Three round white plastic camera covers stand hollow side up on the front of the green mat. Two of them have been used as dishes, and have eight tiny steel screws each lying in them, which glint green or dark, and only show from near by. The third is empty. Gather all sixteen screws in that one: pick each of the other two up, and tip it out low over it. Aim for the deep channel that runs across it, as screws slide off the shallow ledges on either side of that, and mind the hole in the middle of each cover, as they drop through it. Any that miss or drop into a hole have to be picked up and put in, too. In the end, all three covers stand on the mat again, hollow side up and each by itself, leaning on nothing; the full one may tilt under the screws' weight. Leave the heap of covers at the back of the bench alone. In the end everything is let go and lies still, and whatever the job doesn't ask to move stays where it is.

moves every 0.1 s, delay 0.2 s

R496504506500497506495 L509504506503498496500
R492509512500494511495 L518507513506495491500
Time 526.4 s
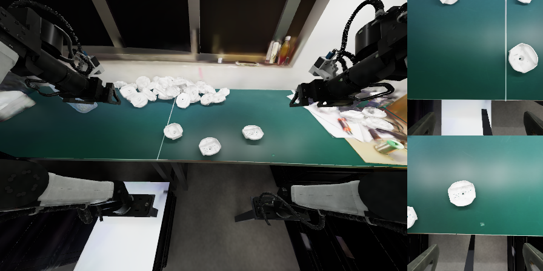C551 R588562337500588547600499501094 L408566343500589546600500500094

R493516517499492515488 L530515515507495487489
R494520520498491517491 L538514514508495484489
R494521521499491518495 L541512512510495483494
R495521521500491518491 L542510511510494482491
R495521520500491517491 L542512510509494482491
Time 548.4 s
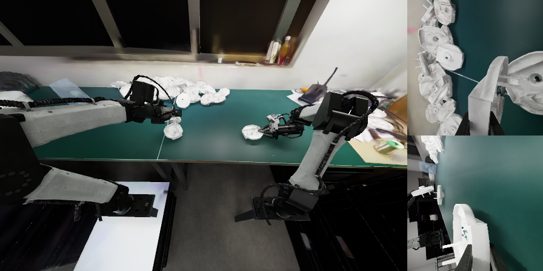C551 R581633366413542526545589509019 L451602370523567571500573432019

L501492501517499498500
L501491502517499498500
L501491501516499499500
L500490501516499499500
L500488500517499498500
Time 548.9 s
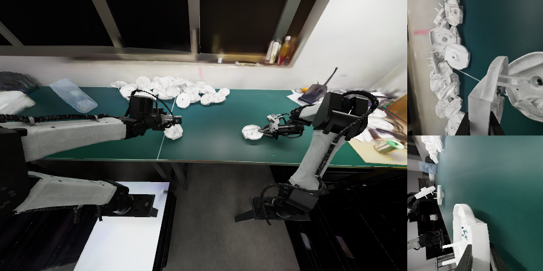C551 R581633366413542526545589509019 L451605367523555580500582443019

L499488499517499498500
L500486500517499498500
L500484500517499498500
L500483500518499498500
L500485499517499497500
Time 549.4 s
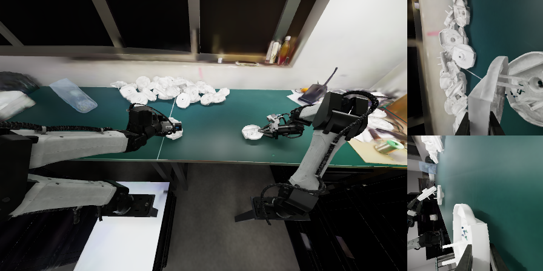C551 R581633366413542526545589509019 L451607364524544587500589455019

L500486499517499497500
L500487499516499497500
L500491499515499498500
L500495499513499499500
L499495499513499499500
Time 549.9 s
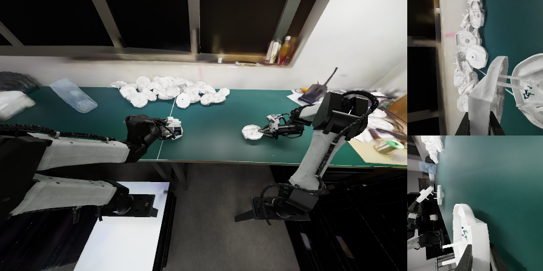C551 R581633366413542526545589509019 L451606361525527593502596471019

L499494499513498498500
L499495499512498498500
L499497498511499499500
L498498499508499499500
L498499500505499500500
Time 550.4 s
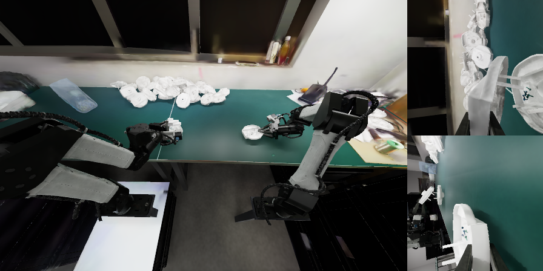C551 R581633366413542526545589509019 L451608359525519595502598480019

L499499501503499500500
L499503500
L499509499499499501500
L499512499
L499508500
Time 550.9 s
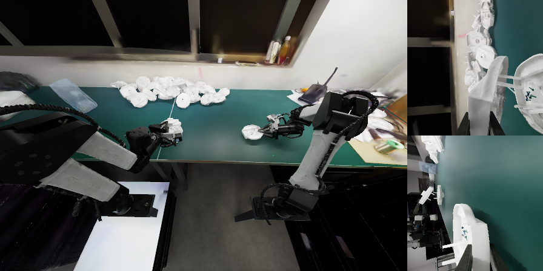C551 R581633366413542526545589509019 L451609359525514596501599485019

L499505501
L499503501
L499502501
L499503500
L499504500
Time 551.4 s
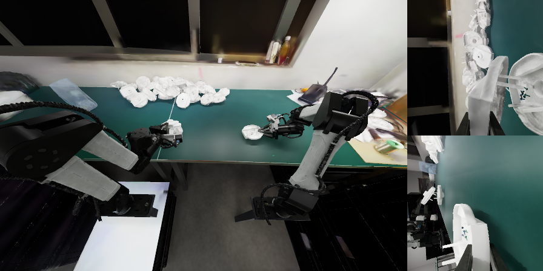C551 R581633366413542526545589509019 L451610359525515596501599484019

L499503500
L499502500
hold
hold
hold
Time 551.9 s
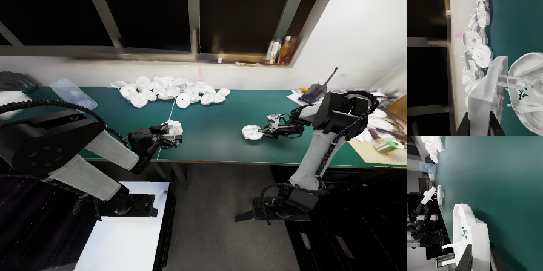C551 R581633366413542526545589509019 L451611359524515596501599484019

hold
L499508498493500503500
L498515495488500505500
L498506495485501506500
L498495496485501505500
L500481501486500501500
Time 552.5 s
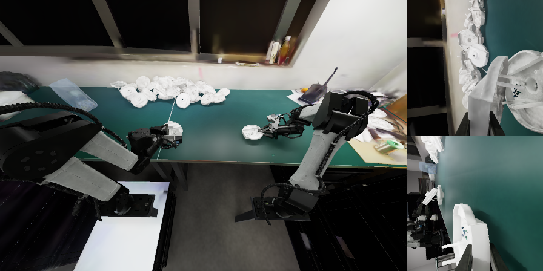C551 R581633366413542526545589509019 L451613358523521595498598479019

L502475505486500499500
L506477506487499491500
L508478505489498484500
L510485502490497478500
L513485500491497474500
